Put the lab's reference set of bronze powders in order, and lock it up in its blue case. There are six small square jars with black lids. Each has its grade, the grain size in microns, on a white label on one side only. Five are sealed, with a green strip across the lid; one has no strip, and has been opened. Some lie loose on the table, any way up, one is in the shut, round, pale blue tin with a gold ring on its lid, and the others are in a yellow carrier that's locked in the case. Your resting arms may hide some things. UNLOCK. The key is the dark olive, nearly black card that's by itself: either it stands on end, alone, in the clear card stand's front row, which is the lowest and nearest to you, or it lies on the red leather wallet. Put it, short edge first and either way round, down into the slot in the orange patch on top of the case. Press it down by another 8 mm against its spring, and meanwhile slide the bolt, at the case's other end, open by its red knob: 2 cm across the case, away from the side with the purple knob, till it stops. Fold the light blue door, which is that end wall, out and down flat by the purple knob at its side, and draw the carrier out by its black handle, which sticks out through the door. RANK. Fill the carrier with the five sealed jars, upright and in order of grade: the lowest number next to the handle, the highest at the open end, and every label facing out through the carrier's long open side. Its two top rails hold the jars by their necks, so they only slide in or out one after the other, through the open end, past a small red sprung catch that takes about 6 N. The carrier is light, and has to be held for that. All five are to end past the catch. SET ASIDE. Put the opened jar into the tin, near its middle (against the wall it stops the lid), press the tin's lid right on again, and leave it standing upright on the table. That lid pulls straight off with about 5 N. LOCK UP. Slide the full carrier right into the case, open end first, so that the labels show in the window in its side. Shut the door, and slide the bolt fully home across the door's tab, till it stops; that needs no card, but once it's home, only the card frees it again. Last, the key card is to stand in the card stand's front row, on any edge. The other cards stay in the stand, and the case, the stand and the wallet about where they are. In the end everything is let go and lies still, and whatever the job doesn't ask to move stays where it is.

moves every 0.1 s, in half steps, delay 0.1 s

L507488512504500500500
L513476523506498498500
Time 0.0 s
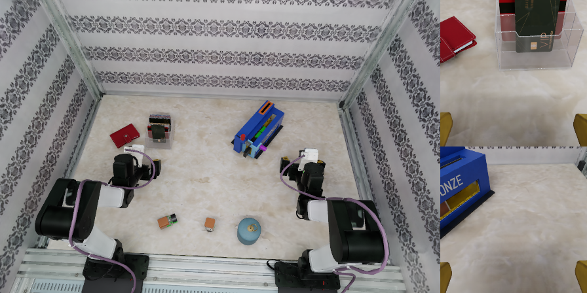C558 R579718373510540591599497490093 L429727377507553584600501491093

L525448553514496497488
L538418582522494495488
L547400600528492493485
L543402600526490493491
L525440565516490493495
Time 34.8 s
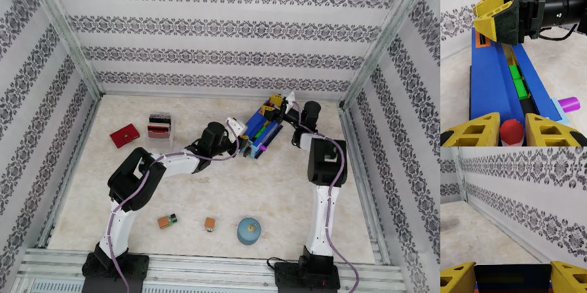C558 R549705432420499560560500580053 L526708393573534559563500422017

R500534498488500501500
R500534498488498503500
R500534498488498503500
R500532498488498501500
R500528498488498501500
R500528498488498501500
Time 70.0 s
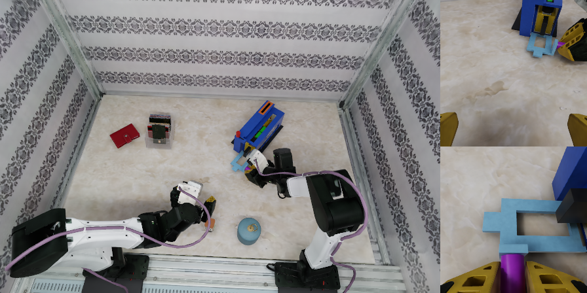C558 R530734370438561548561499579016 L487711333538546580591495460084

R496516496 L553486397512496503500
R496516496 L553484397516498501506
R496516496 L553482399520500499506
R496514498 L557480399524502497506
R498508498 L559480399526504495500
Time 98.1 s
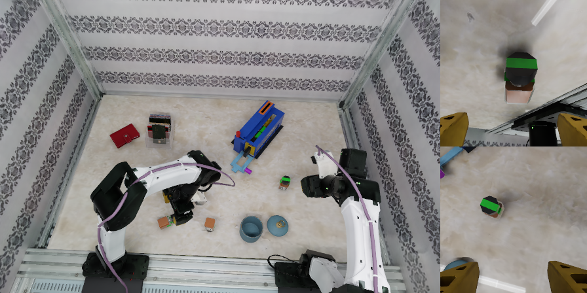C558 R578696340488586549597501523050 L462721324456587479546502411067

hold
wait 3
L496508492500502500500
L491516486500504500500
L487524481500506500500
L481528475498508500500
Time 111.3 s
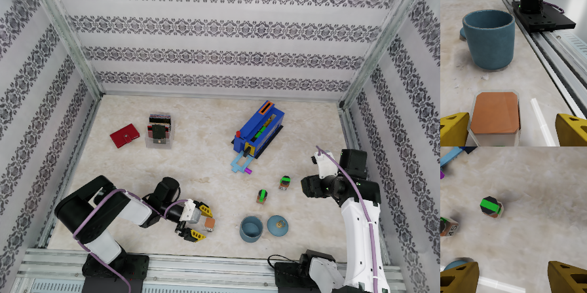C558 R578696340488586550597500522050 L494726312590534473472496404064

L517500521508490500500
L515500517506492500500
L513504513504492502500
L513502513504494502500
L509504512504494502500
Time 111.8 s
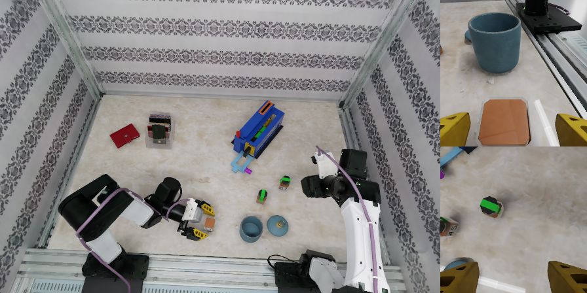C558 R578696340488586550597500522050 L495726314591533475474498403064

L507502510
L502504504502498500460
L500502500500500500460
L500500500500500500460
L498500498500500500467
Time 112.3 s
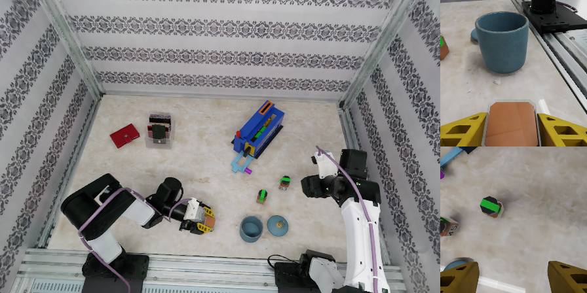C558 R578696340488586550597500522050 L497726315591534478477500403034

L498500498500500500468
L498500498500500500467
L498484498
L498466498
L492450504499494518490
L487440511498490534490
L479462515497484564490
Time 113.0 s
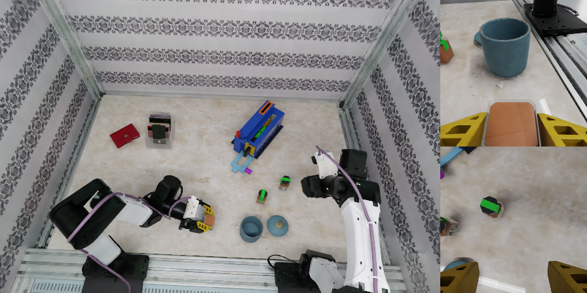C558 R578696340488586550597500522050 L497720317591536480479501402034

L464502510493480594490
L448544501492484619490
L432562498497488632490
L418574500505496636490
L406580501511504638490
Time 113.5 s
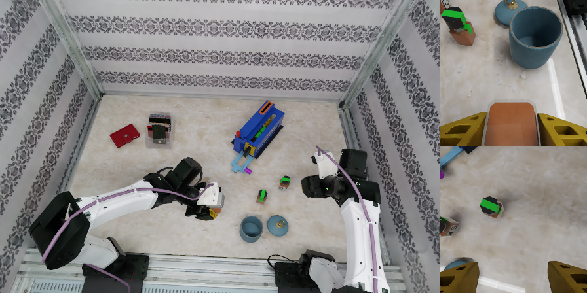C558 R578696340488586550597500522050 L500713323566575491488499401034

L398580503519514633490
L398566507525522629490
L402552511530532625490
L405540515534540622490
L412520511525530591490
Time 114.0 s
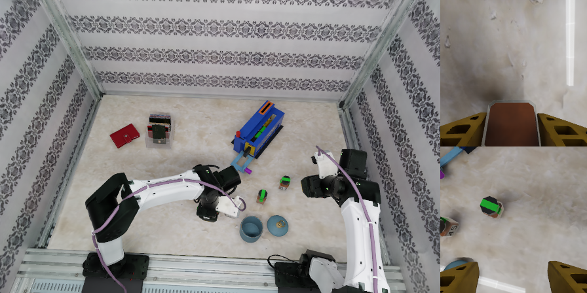C558 R578696340488586550597500522050 L496727326501600503477503403034

L418498506513520563490
L426480504504510540490
L442478501502506530490
L450482499497504524490
L454482496497504522490
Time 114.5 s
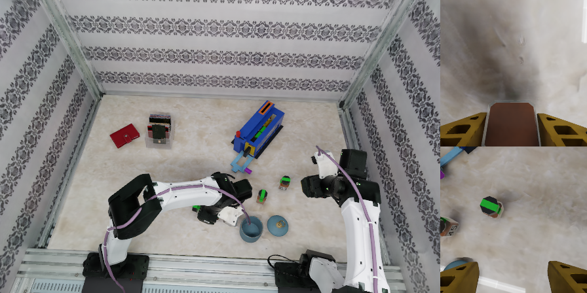C558 R578696340488586550597500522050 L492730327478597514467506406034

L460484494495504520490
L466488494495502516490
L472490493495500512490
L478496493497500510490
L486498495496500506490
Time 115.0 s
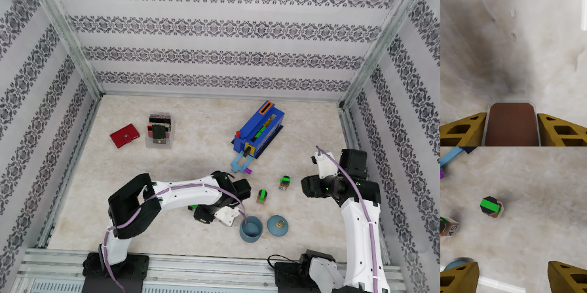C558 R578696340488586550597500522050 L488728327471595514465503406034

L494498494
hold
hold
hold
hold
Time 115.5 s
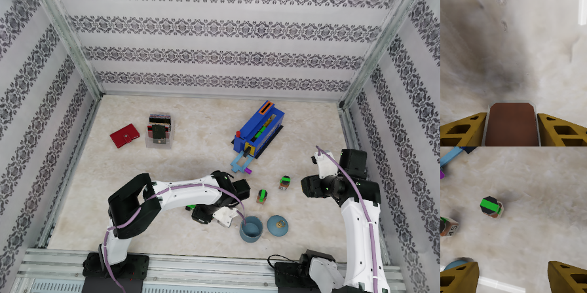C558 R578696340488586550597500522050 L486728327469594513465501406034

R482508501496484498500 L504524498
R462518500494466494500 L504548498
R428534500488436491507 L504556498
R406546497485412487507 L504564498
R394554495485396485509 L506550500
R390552494487390487505 L508536500
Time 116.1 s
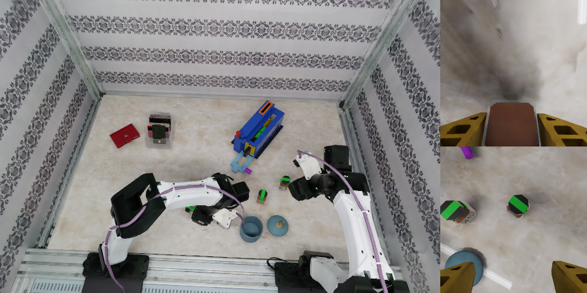C558 R567702340479590538585498552058 L486732326468594512465500406034

R388548496489386491507 L508528500
R386544498494386492505 L504526500
R422518506500418498500 L502526498500498498517
R458498508506452504500 L502526498500500498517
R485484513508480506500 L502522498500500498516
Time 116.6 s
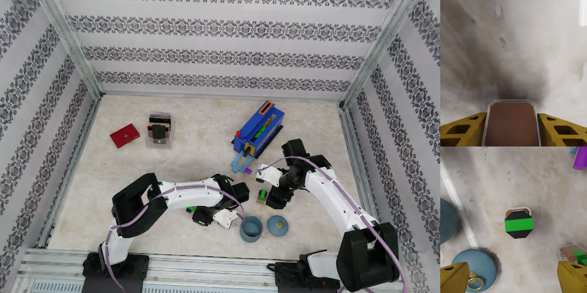C558 R547713338470595510538503593065 L486733327469594513465501406034

R491482514508490506500 L504516500
R493484514506494506500 L504510500
R493484512506496506500 L504504500
R495488510504498506500
R496494506
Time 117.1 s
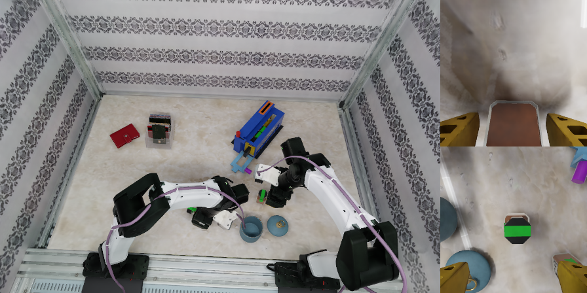C558 R546712339468594510529500596065 L487736327470594513465502406050

R498496504 L504476496
L508454494
L512420491
L516390491
L486380495500480492500
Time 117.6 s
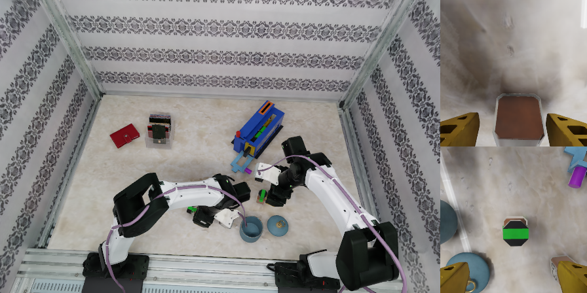C558 R545711340466594511529500596065 L488732328470594513465502406050

L450380497499460484500
L404392505499436472500
L377410516500420462500
L365430517502412458500
L381440518506410452500
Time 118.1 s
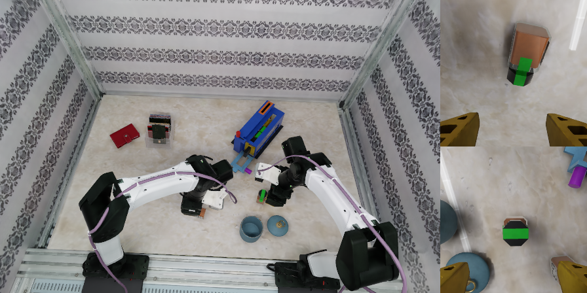C558 R545711340466594511529500596065 L475716331480598508496507400050

L399442525515412445500
L406442535521412443500
L406440539529414444500
L404440543533416446500
L402440545537420448500
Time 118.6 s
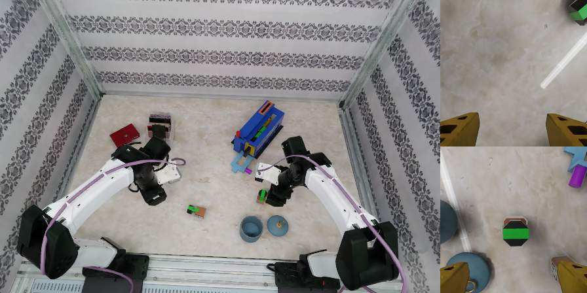C558 R545711340466594510529500596065 L446707336502599512557509419050

L401438551541422450500
L401436555548424453500
L401432557554428459500
L442444547544454470500
L484454537535482480500
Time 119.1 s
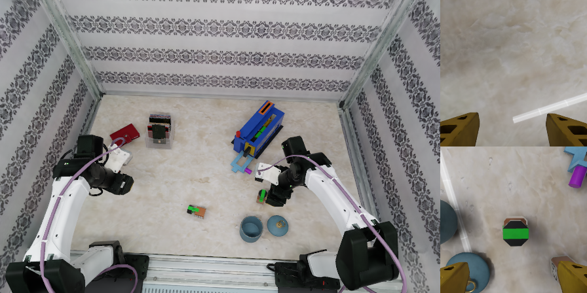C558 R545711340466594510529500596065 L420700342510593536594503467050

L516466529525500489500
L515470523522502491500
L511470521520502495500
L511470519520502495500
L507474516516502497500
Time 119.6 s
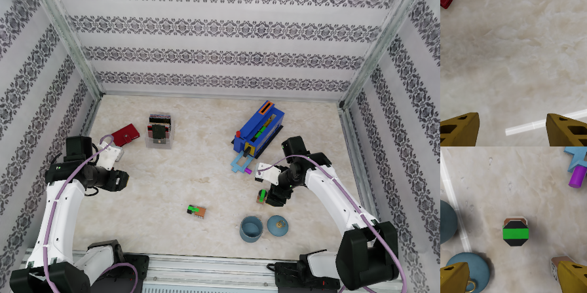C558 R545711340466594510529500596065 L419697344512589543596500472050

L505482512512502497500
L502490508
L500494504
L500496502
hold
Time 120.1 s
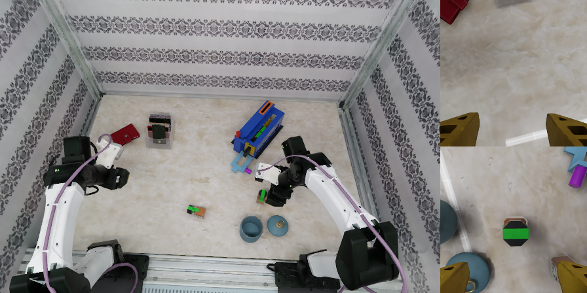C558 R545711340466594510529500596065 L420695346514586548596500471050

hold
R498512502
R494524502
R488548507
R482572509
R482580509
R479574511
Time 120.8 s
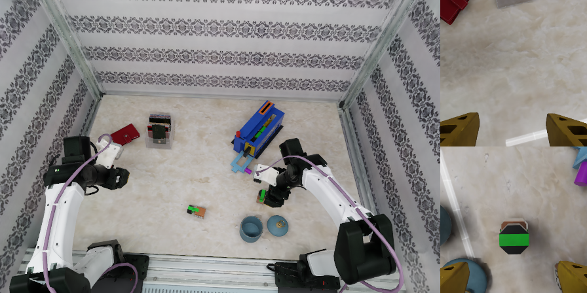C558 R545716340467594509530501595065 L420695346514586548596500471050

R479556515
R481548515506500500500
R486532509
R492522504
R496514498
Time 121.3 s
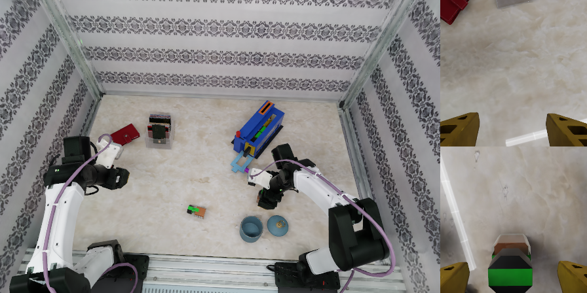C558 R541726342466594509530502595065 L420695346514586548596500471050

R498514496
R500514492
R500514492
R500512492
R500506498
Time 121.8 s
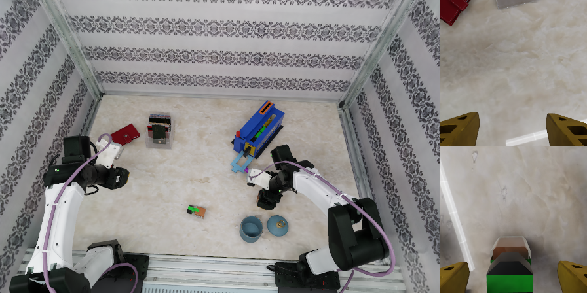C558 R541728342466594510530501596065 L420695346514586548596500471050

R500502500502500500460
R502500500502500500460
R502500500500500500460
R500500498500500500471
R500500500500500500472
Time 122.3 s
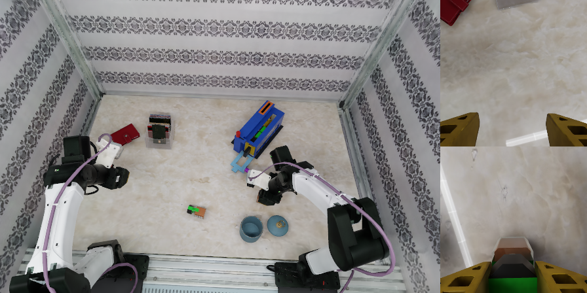C558 R541728342467594510530500596030 L420695346514586549596500471050

R500498500500500500472
R502482498
R502466498
R505446512498516498490
R508428530498532496490
R511432560498564494490
R518450573496588494490
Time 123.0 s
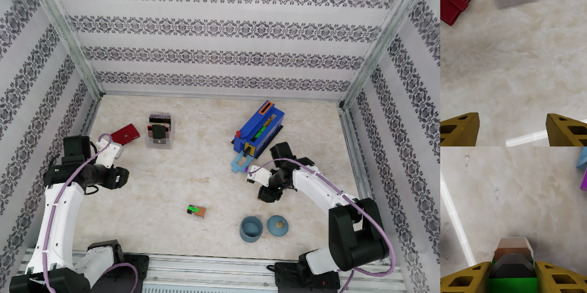C558 R541724345469594513538500593030 L420695346514586549596500471050

R524474577492604494490
R526492581490614497490
R525492587496618498490
R525486593504620502490
R523480601512620505490
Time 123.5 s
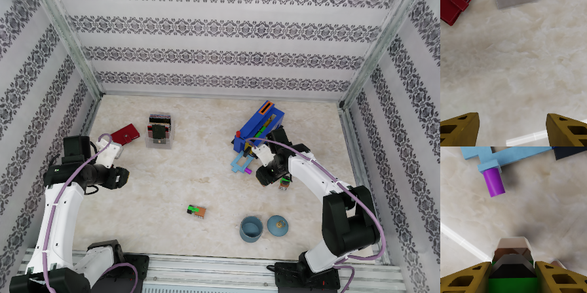C558 R546722359484596522585501553030 L420695346514586549596501471050

R524478609520622507490
R516478585520588505490
R509476560518556503490
R506476536514528501490
R502476532512516501490
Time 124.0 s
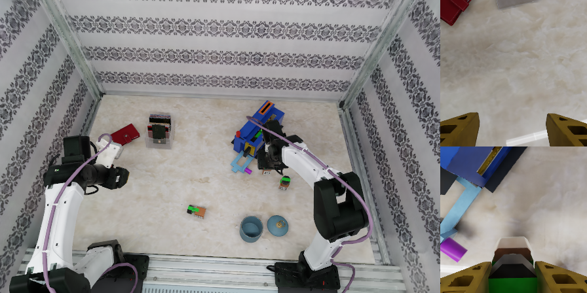C558 R549722369498595530600501501030 L420695346514586549596501471050

R500476530512508499490
R500476530512506499490
R499480526510502499490
R499490516
R500498506
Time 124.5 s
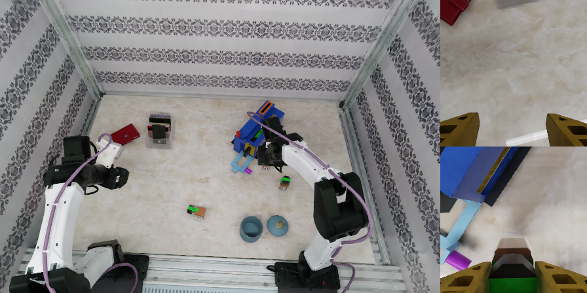C558 R549719373500594535600502496030 L420695346514586549596501471050

hold
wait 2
R500510500
R500520500
R500538500
R502554496
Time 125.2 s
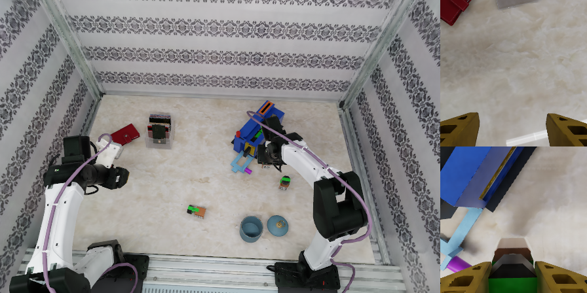C558 R549720374500593537600502496030 L420695346514586549596501471050

R503558490
R503552488494500498490
R501532490
R502520492
R503514488
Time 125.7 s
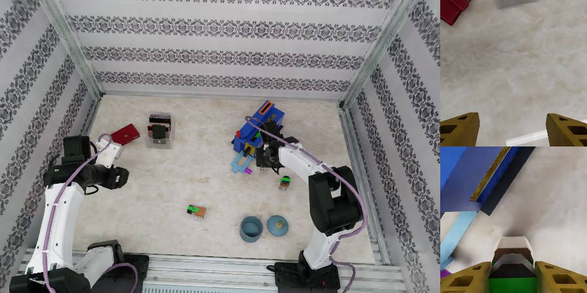C558 R549726375500593536600502496030 L420695346514586549596501471050

R505516486
R505516484494500498522
R505516484494500498522
R505514484496500498519
R503512486
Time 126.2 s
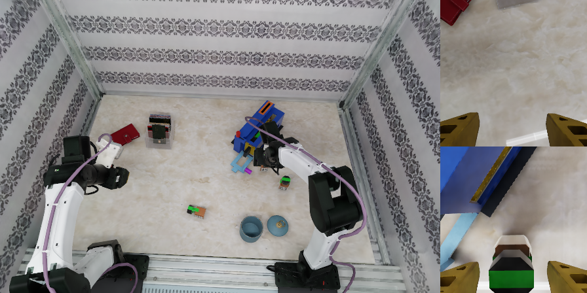C558 R549727375500593536600502496050 L420695346514586549596501471050

R501506490
hold
R500472494
R499446488
R497408478
R496370470
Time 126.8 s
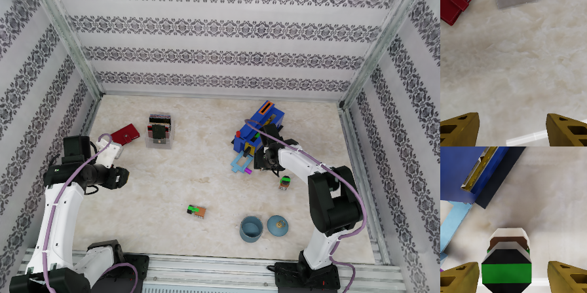C558 R549728372501594534600501496050 L420695346514586549596501471050

R453382452494476498500
R418420424482454491500
R387474398467436484506
R378504384461426478506
R382518388459424476506
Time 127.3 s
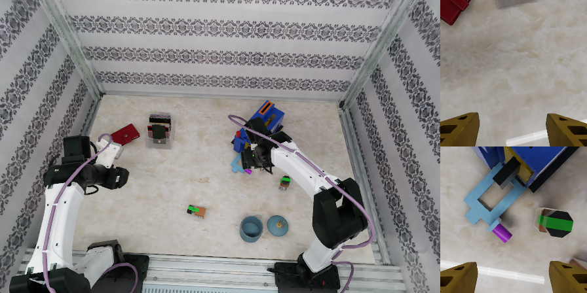C558 R533712364496595532598498519054 L420695346514586548596501471050

R382524392459424476500
R384522394461424476505
R384518394461422476500
R386516392461422474505
R388516392461422472500
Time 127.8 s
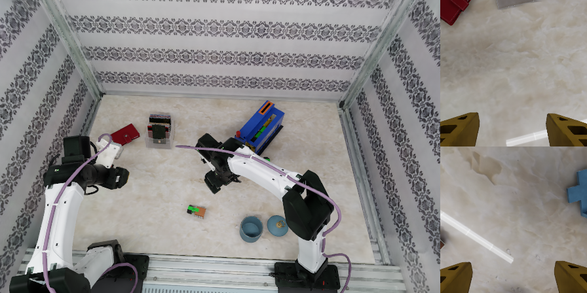C558 R504717348498599514576492565061 L420695346514586548596501471050

R394516387460422468500
R402516387460424466500
R453508412466448472500
R505502440473470475500
R546492462477488477500
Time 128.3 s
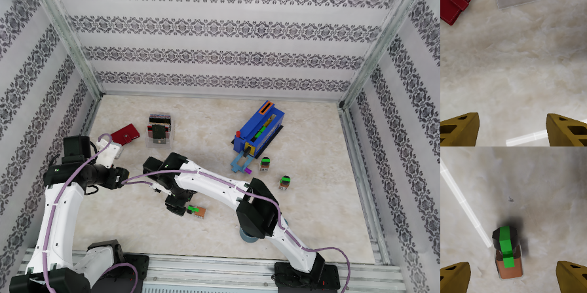C558 R475721334505600504540495592063 L420695346514586548596501471050

R543488484483496483500
R533490486485498487500
R527494487487498489500
R525498487489500491500
R521502487489500491500
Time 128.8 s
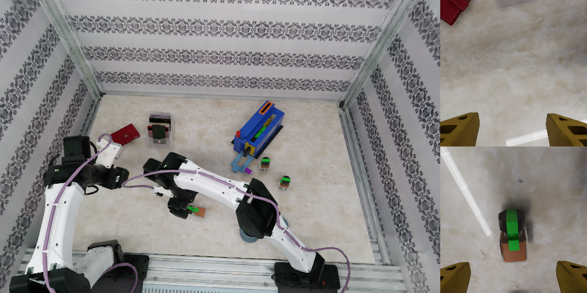C558 R479720330511599498534498594063 L420695346514586548596501471050

R515502489492500492500
R510502491494500496500
R504500496
hold
hold
